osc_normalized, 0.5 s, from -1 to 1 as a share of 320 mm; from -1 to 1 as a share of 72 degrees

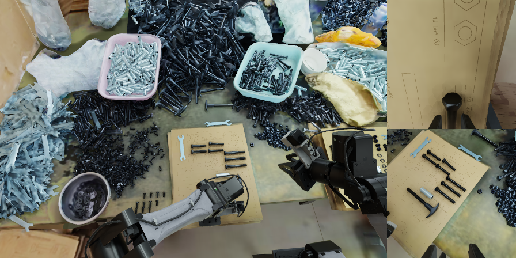R 254 -227 254, 52 40 -75, 61 -79 0, 34. L 170 -2 39, 1 0 -100, -100 0 -1, 21. Camera 46 48 870, 48 -3 -88, -8 -100 -1

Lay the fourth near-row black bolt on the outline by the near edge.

[0.000, 0.000, 0.000, 0.000, 0.000, 0.000, 0.25, 0.181, 0.156, 0.267, -0.228, -0.051, 0.228, 0.53]
